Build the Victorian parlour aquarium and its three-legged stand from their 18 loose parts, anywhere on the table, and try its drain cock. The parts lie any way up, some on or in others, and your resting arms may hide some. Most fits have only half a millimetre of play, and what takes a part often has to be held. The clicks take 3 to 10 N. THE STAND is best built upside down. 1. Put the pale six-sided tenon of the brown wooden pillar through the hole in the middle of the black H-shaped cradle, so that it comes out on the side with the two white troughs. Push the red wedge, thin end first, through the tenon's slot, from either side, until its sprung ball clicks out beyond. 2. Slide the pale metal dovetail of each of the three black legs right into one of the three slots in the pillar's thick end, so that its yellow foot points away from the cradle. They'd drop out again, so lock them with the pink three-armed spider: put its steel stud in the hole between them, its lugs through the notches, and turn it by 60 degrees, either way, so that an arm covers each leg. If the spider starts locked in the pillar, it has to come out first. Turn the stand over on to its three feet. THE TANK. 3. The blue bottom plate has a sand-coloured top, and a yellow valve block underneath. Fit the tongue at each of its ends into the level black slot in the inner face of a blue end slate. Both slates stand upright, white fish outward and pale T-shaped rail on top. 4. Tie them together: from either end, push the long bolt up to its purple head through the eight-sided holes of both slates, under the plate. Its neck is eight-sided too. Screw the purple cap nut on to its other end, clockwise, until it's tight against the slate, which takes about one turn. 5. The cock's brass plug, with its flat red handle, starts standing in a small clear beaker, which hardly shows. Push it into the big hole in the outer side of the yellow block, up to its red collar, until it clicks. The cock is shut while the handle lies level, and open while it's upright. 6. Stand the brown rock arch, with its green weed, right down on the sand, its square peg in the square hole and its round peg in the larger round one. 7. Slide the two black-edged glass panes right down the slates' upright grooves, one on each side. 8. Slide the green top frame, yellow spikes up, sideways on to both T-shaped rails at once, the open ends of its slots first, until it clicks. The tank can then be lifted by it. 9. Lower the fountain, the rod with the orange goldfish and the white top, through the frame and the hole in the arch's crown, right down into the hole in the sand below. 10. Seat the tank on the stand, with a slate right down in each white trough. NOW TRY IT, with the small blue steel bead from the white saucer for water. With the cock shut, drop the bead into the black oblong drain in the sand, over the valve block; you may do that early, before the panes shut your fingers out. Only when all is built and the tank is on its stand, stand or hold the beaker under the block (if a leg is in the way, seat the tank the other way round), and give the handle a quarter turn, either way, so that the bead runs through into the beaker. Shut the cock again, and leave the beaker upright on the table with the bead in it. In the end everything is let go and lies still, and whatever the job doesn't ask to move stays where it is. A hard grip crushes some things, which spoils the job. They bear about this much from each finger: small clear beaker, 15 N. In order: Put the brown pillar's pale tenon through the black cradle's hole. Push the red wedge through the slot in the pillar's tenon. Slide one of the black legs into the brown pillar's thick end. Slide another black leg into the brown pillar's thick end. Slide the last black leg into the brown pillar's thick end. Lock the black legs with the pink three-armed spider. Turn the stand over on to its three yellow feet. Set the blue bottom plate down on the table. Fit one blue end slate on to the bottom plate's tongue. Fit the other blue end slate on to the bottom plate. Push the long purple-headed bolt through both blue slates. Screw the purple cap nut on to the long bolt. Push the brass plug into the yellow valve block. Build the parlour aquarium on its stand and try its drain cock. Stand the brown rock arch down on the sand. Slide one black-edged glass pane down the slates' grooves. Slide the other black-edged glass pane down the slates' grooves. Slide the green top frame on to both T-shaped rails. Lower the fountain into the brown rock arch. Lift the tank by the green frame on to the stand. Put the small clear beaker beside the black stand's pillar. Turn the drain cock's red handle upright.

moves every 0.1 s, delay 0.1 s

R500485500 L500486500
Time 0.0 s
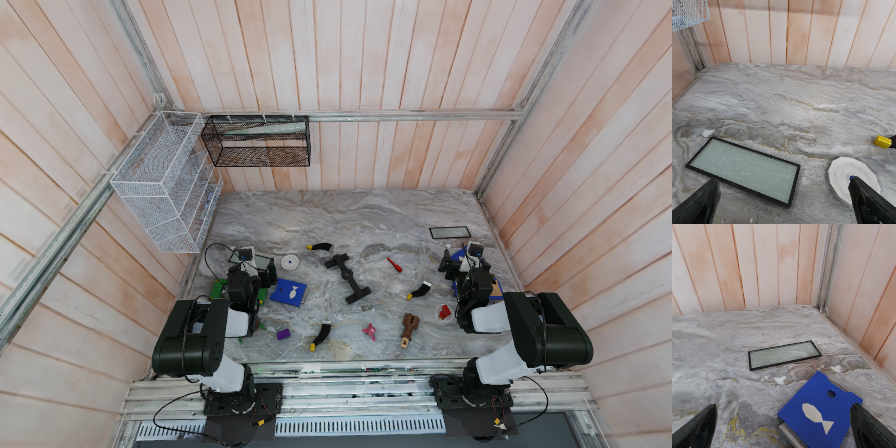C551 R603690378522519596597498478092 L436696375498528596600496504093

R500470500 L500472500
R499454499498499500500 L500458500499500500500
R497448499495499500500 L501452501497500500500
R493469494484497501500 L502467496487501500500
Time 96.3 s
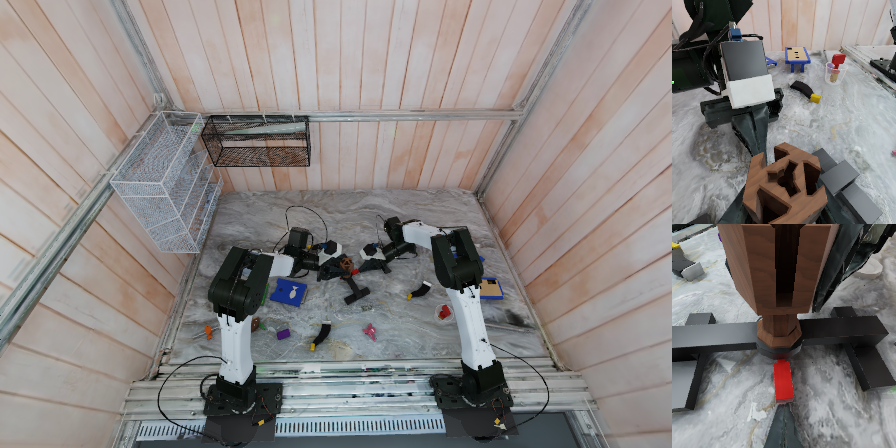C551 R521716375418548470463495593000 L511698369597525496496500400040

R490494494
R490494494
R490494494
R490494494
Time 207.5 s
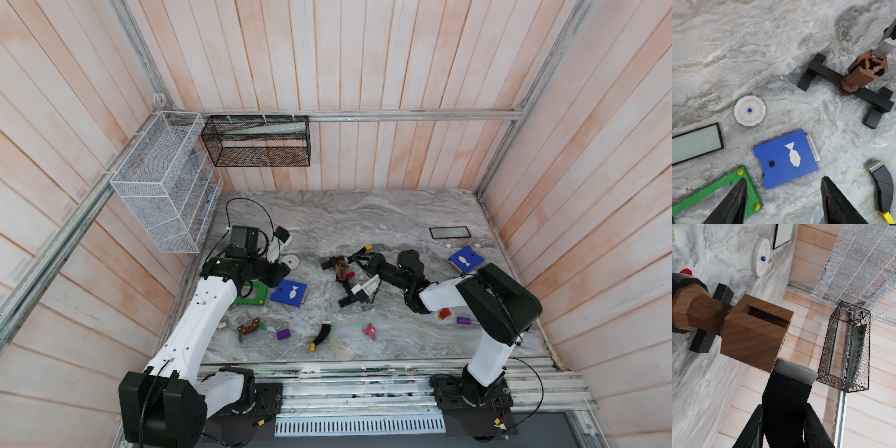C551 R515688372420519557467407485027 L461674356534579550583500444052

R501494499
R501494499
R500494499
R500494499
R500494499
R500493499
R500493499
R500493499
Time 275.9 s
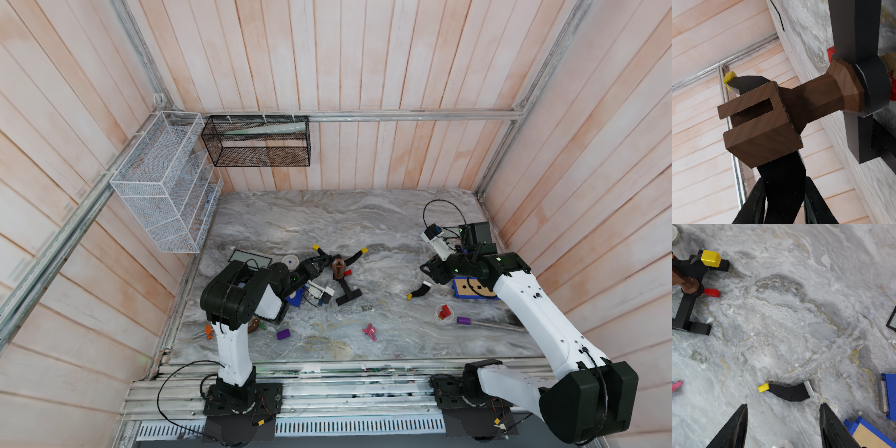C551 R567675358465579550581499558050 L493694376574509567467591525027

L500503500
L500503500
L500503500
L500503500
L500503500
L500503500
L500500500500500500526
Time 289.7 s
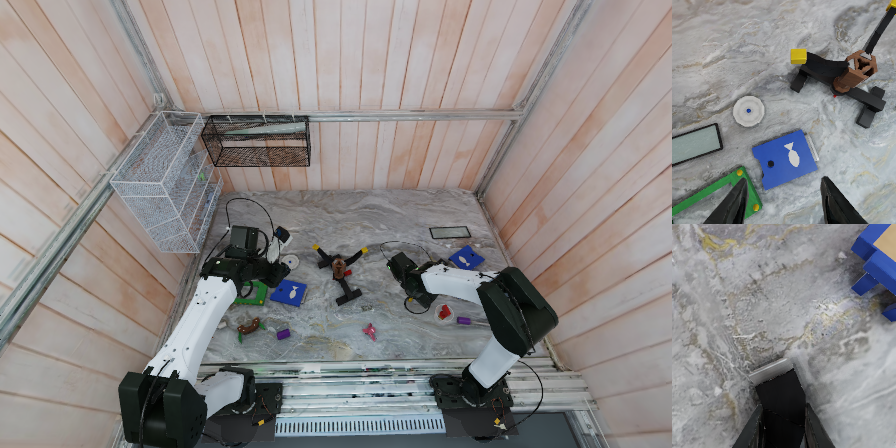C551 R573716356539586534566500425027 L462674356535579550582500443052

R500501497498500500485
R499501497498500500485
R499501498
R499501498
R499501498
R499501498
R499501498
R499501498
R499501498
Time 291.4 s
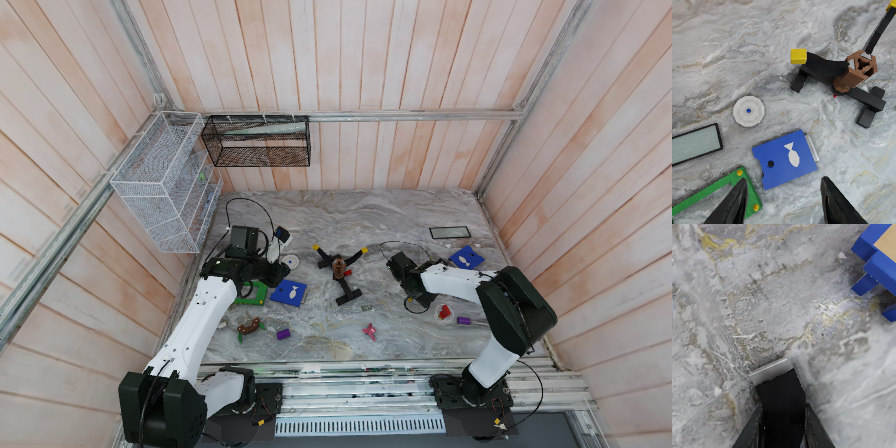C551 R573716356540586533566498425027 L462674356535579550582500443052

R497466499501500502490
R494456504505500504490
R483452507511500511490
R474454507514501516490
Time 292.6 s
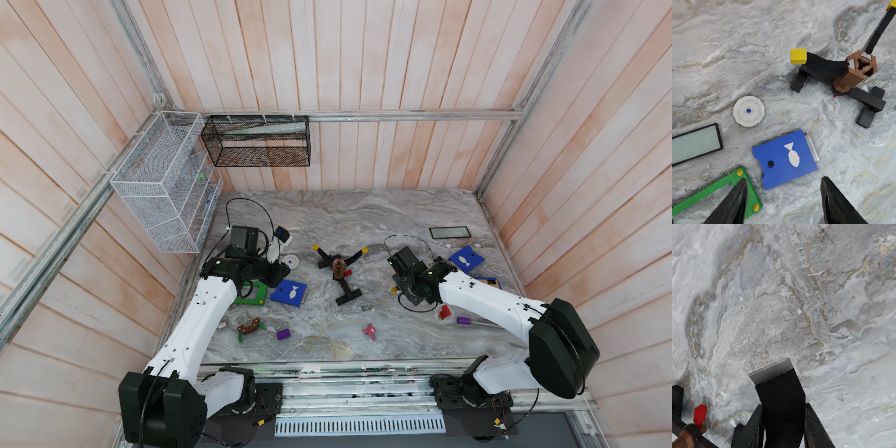C551 R552697354500587549559539430027 L462674356535579550582500443052

R448462515520496533490
R447459515520495534490
R446457515519494535490
R445453515520493536490
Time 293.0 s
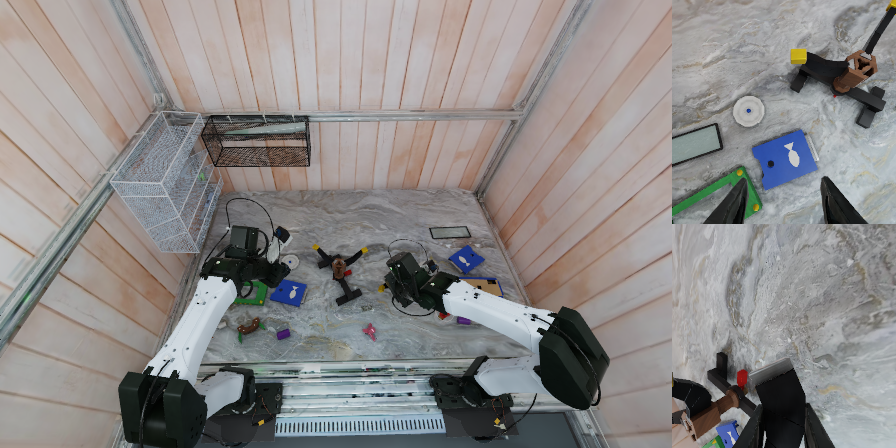C551 R541695354478580556550558436027 L462674356535579550582500443052

R444450515520492536490
R445447514520491537490
R444443513521490537490
R444442512521489537490
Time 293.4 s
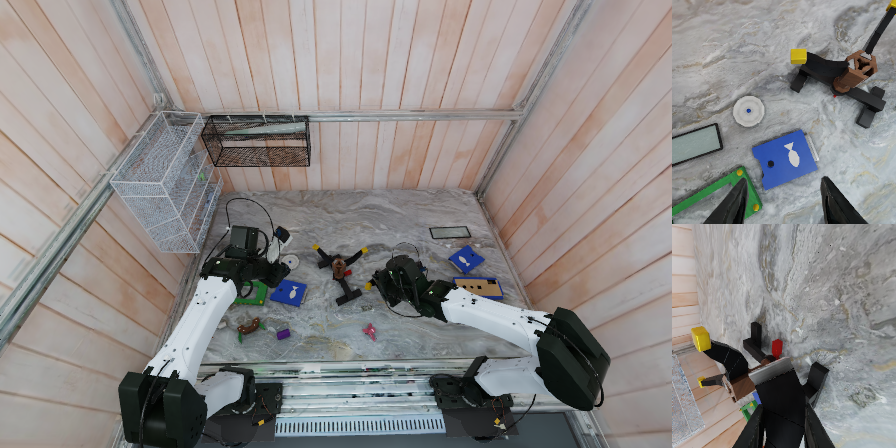C551 R528691355455567559537574445027 L462674356535579550582500443052

R444443511520488537490
R445443510519487537490
R446440508520486537490
R449437506520486536490
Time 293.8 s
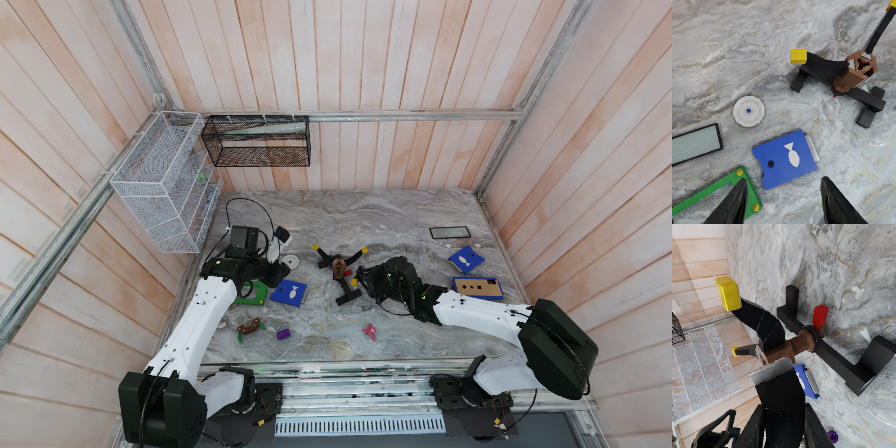C551 R515688357435550558523585453027 L462674356535579550582500443052

R460438504519488530490
R469445503518490527490
R474453502518492525490
R480463502516494521490
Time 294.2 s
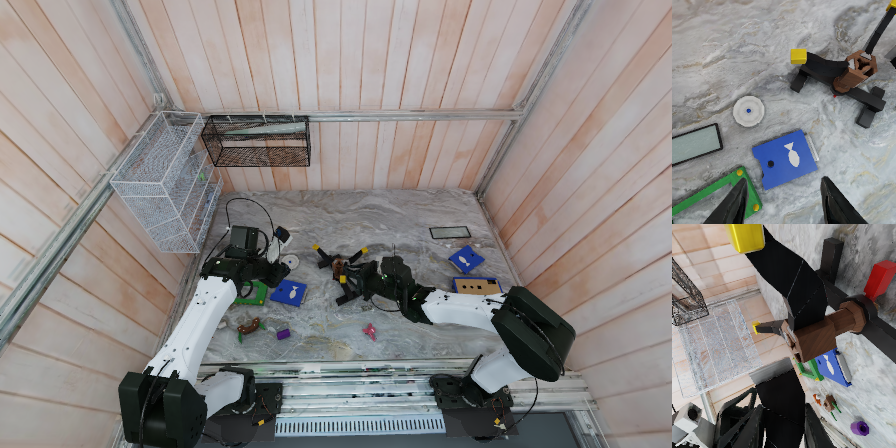C551 R506684358423534554511591459027 L462674356535579550582500443052

R486470500514496517490
R491467500514497515490
R492461501514498514490
R493464501513499513490
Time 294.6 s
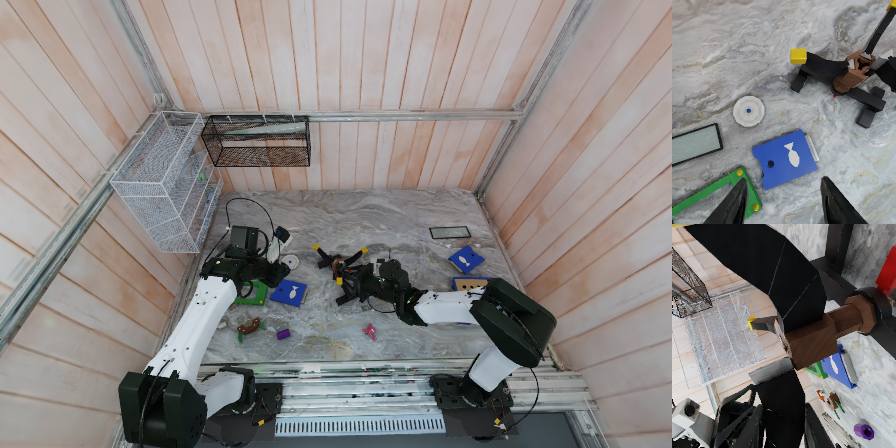C551 R504688358421530553509591460027 L462674356535579550582500443052

R494467501512499512490
R495471501512499512490
R495473501511499511490
R496474501511499510490
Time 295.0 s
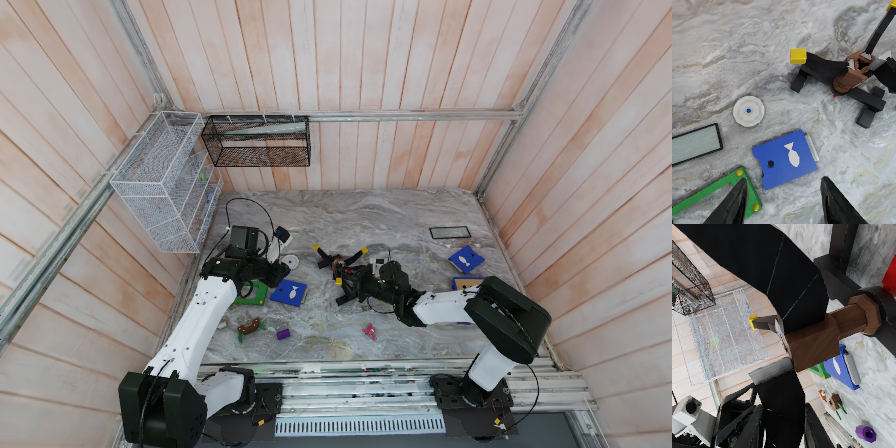C551 R503688358420527553506592462027 L462674356535579550582500443052

R496473500510499510490
R497473500510499509490
R497473500509499509490
R497473500509499508490
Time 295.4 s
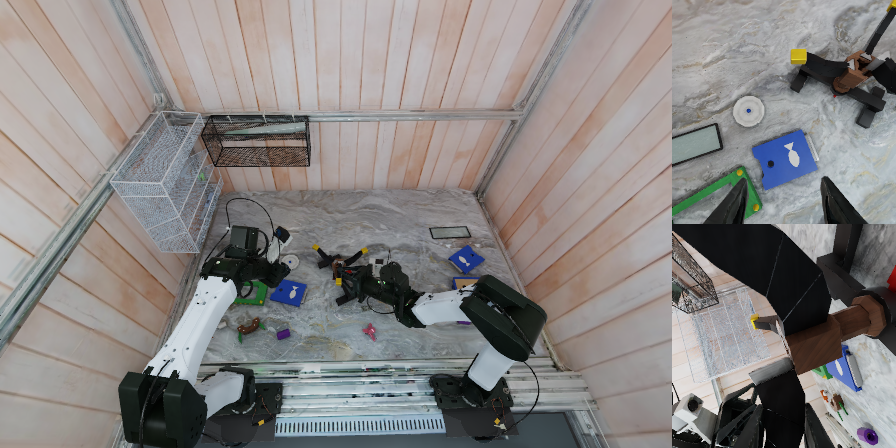C551 R503688358419525553505593463027 L462674356535579550582500443052

R497473500509499508490
R497473500509499508490
R497473500509499508490
R497473500509499508490
R497473500509499508490
R497473500509499508490
R497474501508500508490
R497476501508500507490
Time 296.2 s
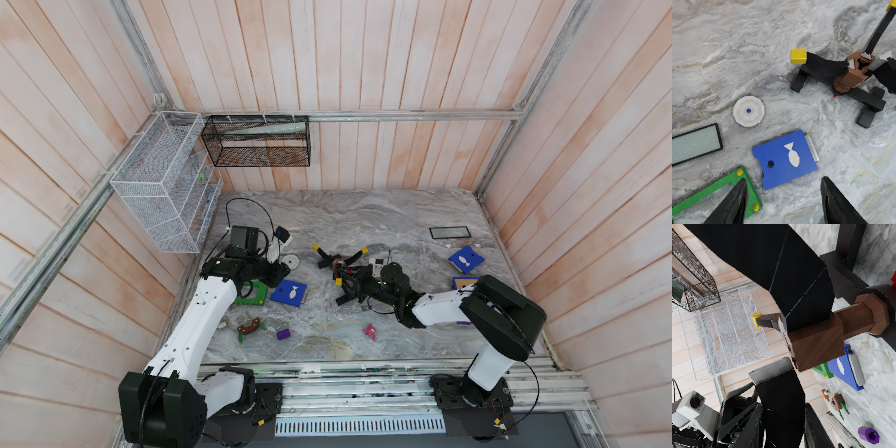C551 R503687358418523553504594465027 L462674356535579550582500443052

R497478501507500506490
R498479501507500506490
R498480501506500505490
R498480501506500505490
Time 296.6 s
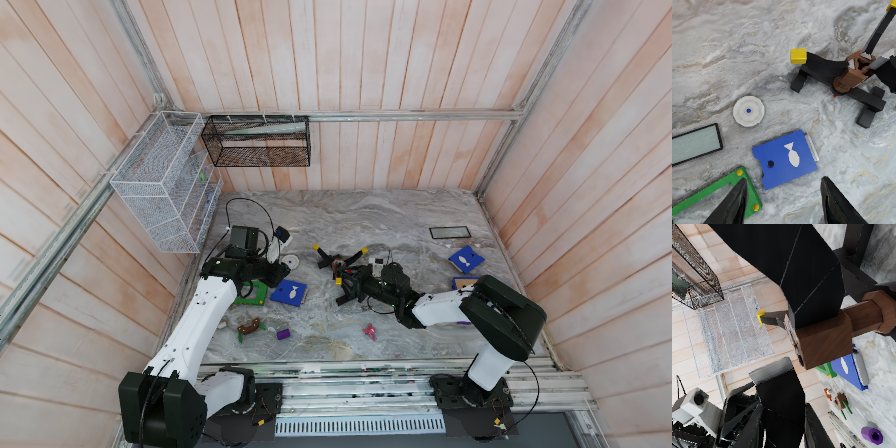C551 R503686358418522553503594466027 L462674356535579550582500443052

R498480502506500505490
R498480502506500505490
R498480502506500505490
R498480502506500505490
R498480501506500505490
R498481501506500505490
R498483501505500504490
R499485501505500504490
R499487501504500503490
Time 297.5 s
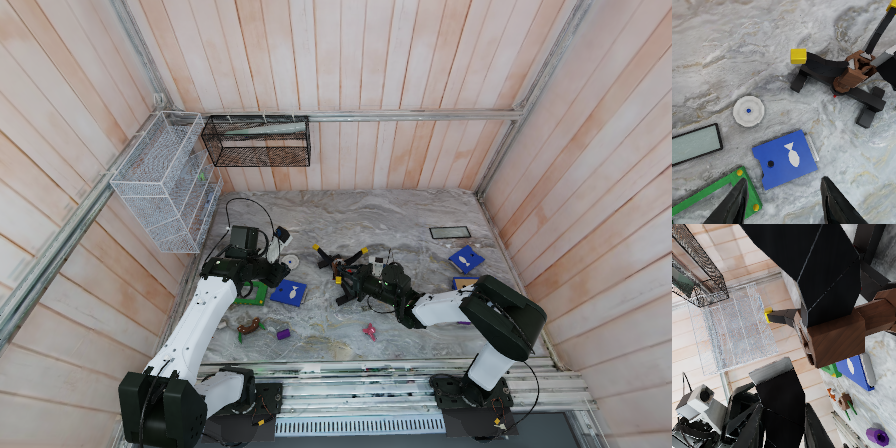C551 R503685358418520553501594467027 L462674356535579550582500443052

R499487501504500503490
R499489500503500502490
R499489500503500502490
R499489500503500502490
R499489501503500502490
R499489500503500502490
R499489501503500502490
R499489501503500503490
R499489501503500503490
R499489501503500503490
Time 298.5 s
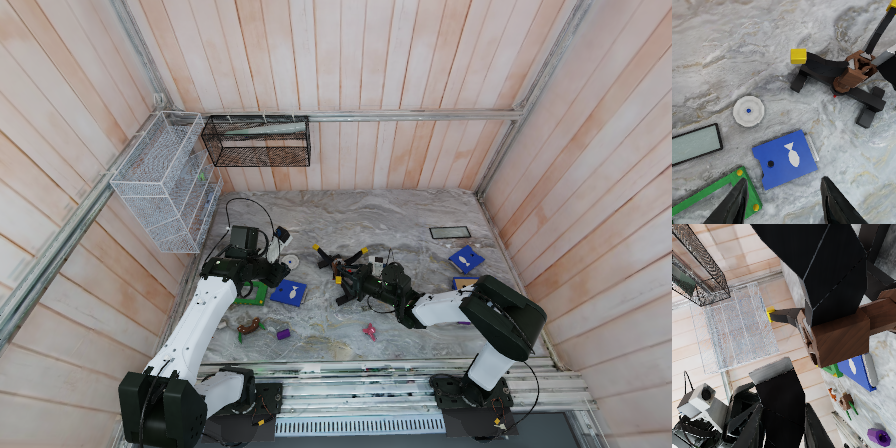C551 R502684358418519554501595468027 L462674356535579550582500443052

R499490500503500502490
R499490501503500502490
R499491500502500502490
R500491501
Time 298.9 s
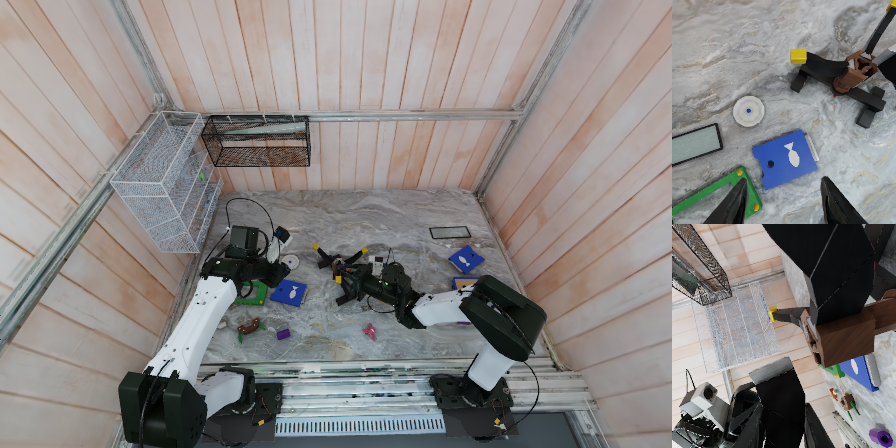C551 R502683358417518554500595469027 L462674356535579550582500443052

R499491500
R499491500
R499491500
R500491501
R500491501
R500492501
R500491501
R500492501
R500492501
R500492501
R500492501
R500492501
R500492501
R500492501
R500493501
R500494501
R500496501
R500498500
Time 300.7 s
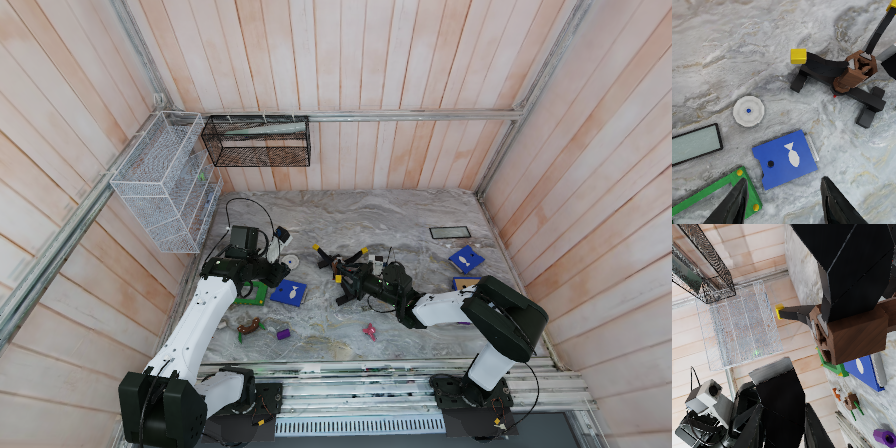C551 R502682358417516554499595470027 L462674356535579550582500443052

hold
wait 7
R498501499495503501490
R497502497490506502490
R496505496490505502490
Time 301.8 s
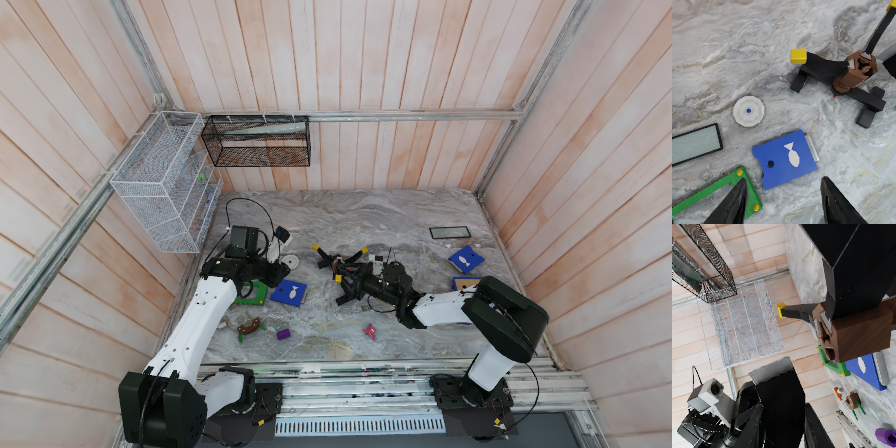C551 R502681358417516554498595469027 L462674356535579550582500443052

R499510500492505500490
R502515504494505499490
R502518505495504498490
R502520504496503498490
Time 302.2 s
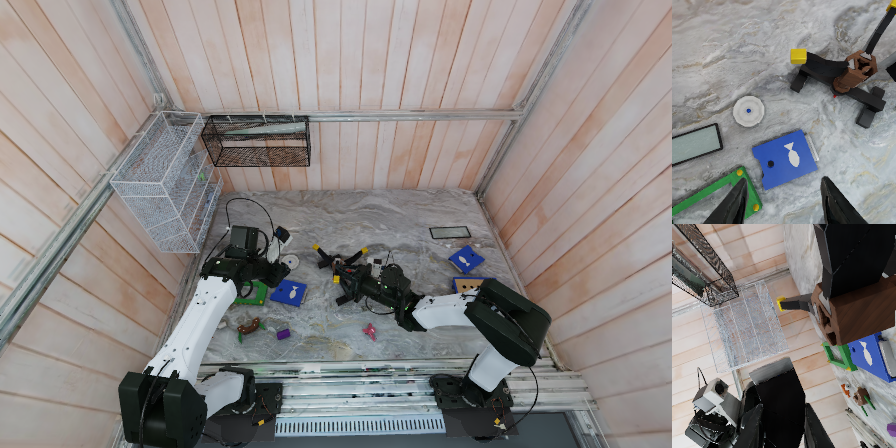C551 R501680356418516555494594465027 L462674356535579550582500443052

R501523503496502497490
R501525502496502497490
R502526502496502497490
R502523501496502497490
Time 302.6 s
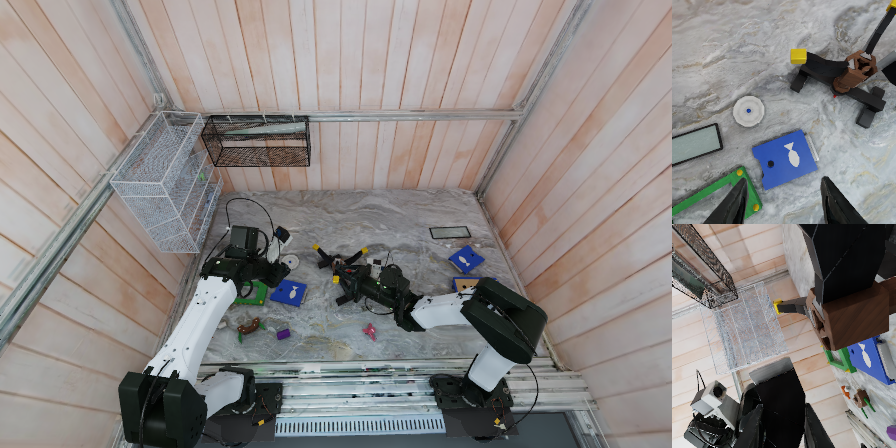C551 R500682357418515555494594465027 L462674356535579550582500443052

R502522501496502497490
R503520501496502497490
R503520501496502497490
R503521501496502497490
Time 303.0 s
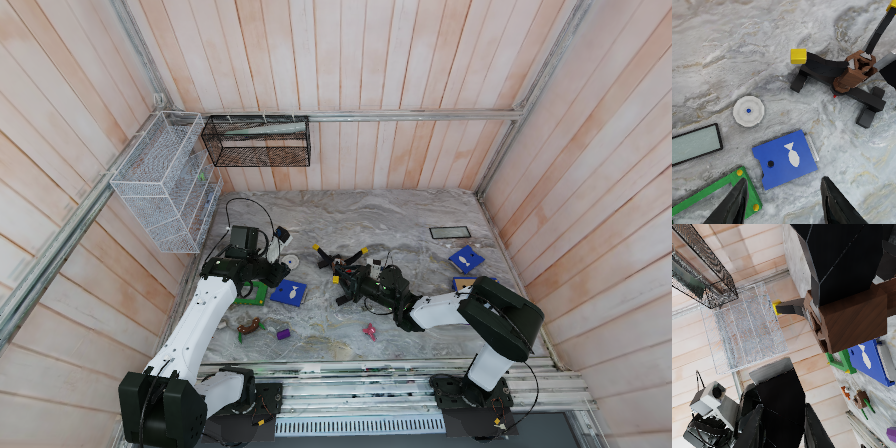C551 R500682357418515555494594465027 L462674356535579550582500443052

R503521501496502497490
R503522501496502496490
R503522500495502496490
R503522500495502496490
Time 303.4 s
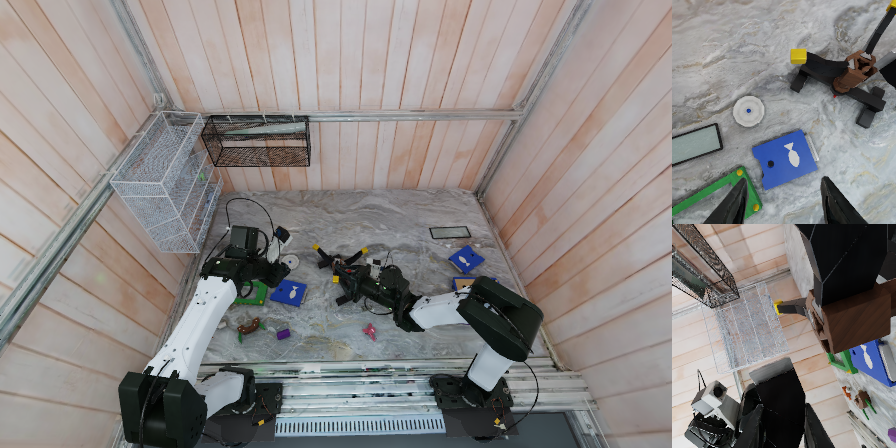C551 R500682357418514556493594466027 L462674356535579550582500443052

R503522500495502496490
R503522500496502496490
R503522500496502496490
R503522500496502496490
R500500500500500500490
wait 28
R502503501498501498490
R503506501496501495490
R503508501496501495490
R502507502497501497490
R501505502
R501506503
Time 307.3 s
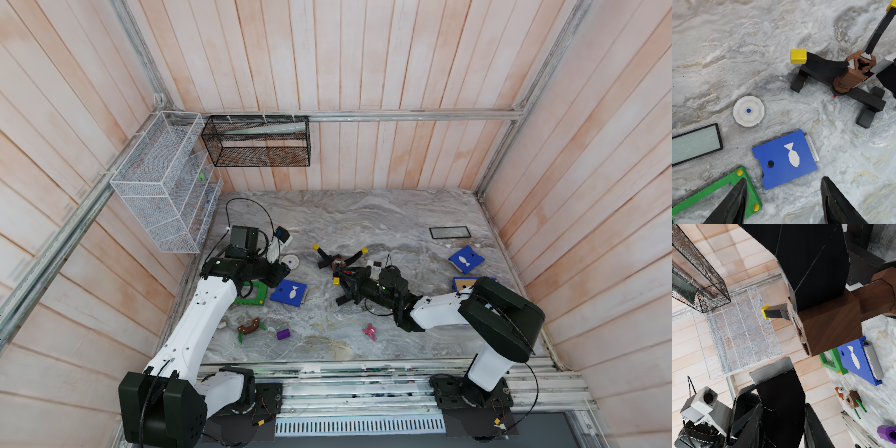C551 R501685357419519555497593462027 L462674356535579550582500443052

R501508503
R501511503
R501511502
R501509502
R502507502
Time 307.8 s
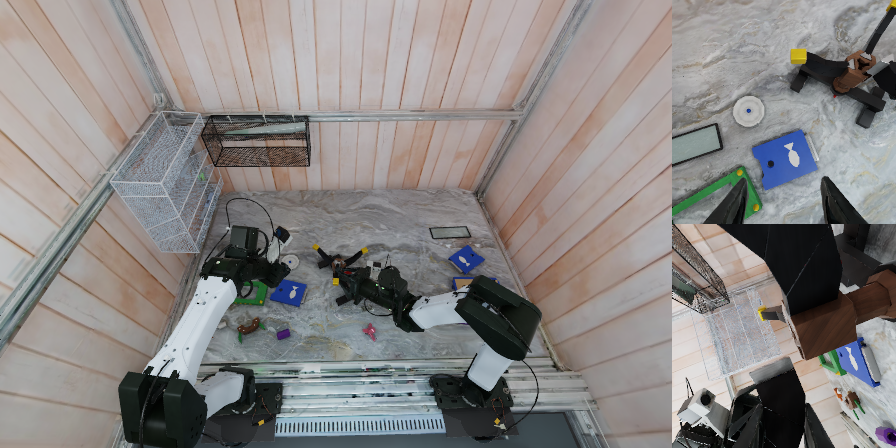C551 R501686357419519555497593462027 L462674356535579550582500443052

R502506502
R502507502
R502507502
R502508502
R502508502
R502508502
R502508501
R502508501
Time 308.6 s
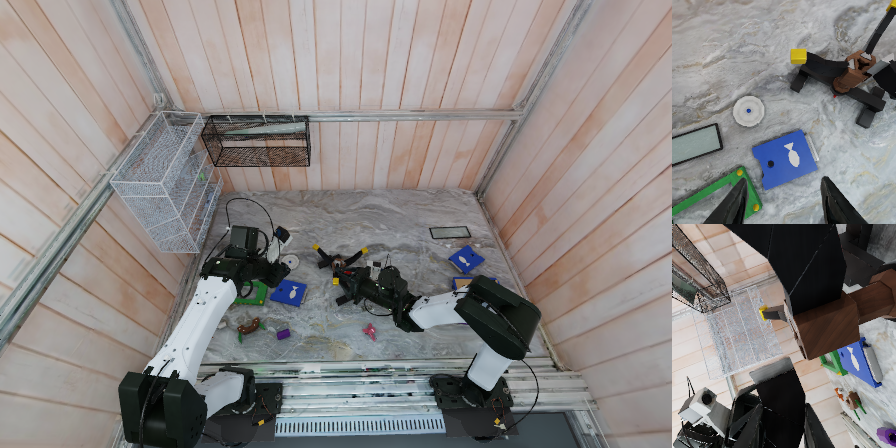C551 R501686357419519555496593463027 L462674356535579550582500443052

R502507501
R503505501
R503505501
R503506501
R502506501
R502506501
R502506501
R502506501
R503506501
R502505501
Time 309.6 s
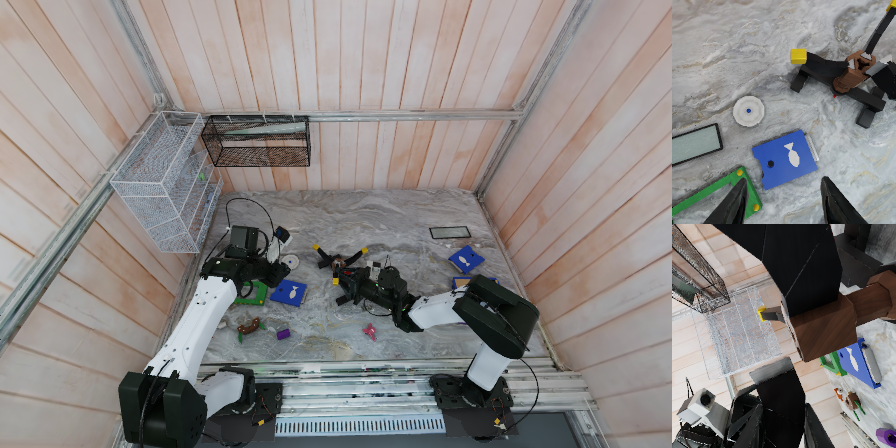C551 R501687357419519555496593463027 L462674356535579550582500443052

R502503501
R501502500
R501502500
R501502501
R502502501
R502502501
R502502501
R502502501
R501502501
R501502500
R501502500
R501502501
R501502501
R501502501
R501502501
R501502501
R501502500
R501501500
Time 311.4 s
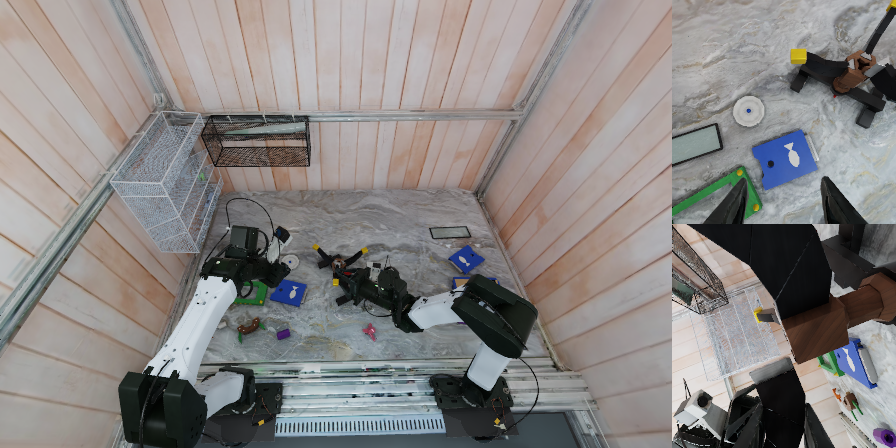C551 R501687357419520555497592462027 L462674356535579550582500443052

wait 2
R502501501501500500490
R503501502502499500490
R502502502
R502501502
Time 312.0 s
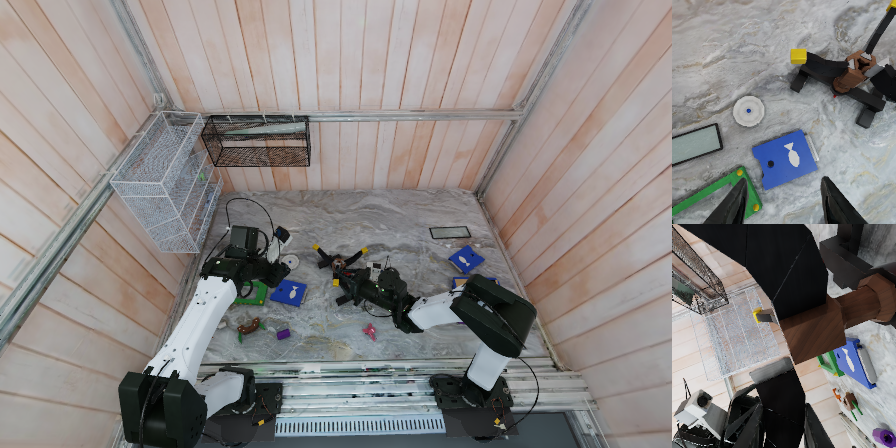C551 R501688357419519555496593462027 L462674356535579550582500443052

R502499502
R502499501
hold
hold
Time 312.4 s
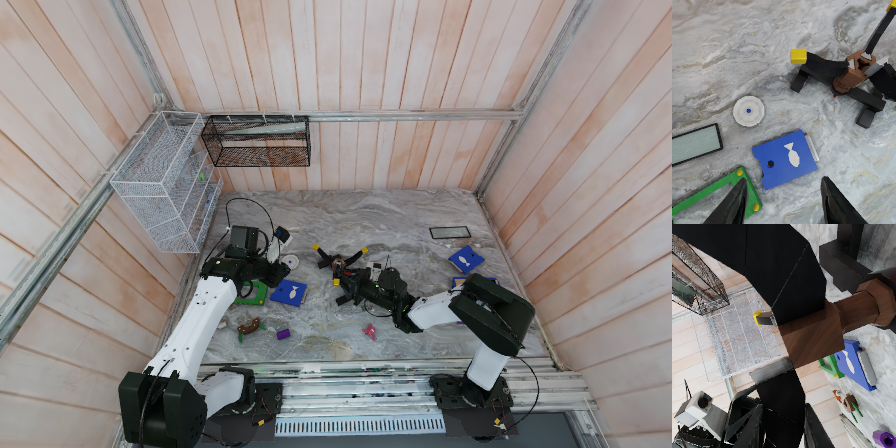C551 R501688357419519556496593463027 L462674356535579550582500443052

hold
hold
hold
hold
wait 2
